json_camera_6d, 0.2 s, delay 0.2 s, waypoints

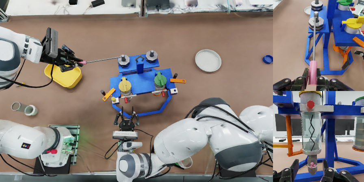R -48 98 802, 2 -94 35, 100 2 -1, 50. L -274 -134 694, 68 12 72, 18 93 -32, 16. Camera 934, -2 -33 -94
{"right": {"position": [-0.048, 0.098, 0.802], "rotation": [-0.006, -0.351, -0.936, 1.000, 0.018, -0.013], "gripper": 0.050}, "left": {"position": [-0.274, -0.134, 0.694], "rotation": [0.710, -0.347, -0.612, 0.176, 0.930, -0.324], "gripper": 0.016}}

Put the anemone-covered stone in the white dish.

{"right": {"position": [-0.047, 0.098, 0.817], "rotation": [-0.032, -0.385, -0.922, 0.999, -0.002, -0.033], "gripper": 0.050}, "left": {"position": [-0.274, -0.134, 0.694], "rotation": [0.716, -0.344, -0.607, 0.173, 0.930, -0.323], "gripper": 0.000}}
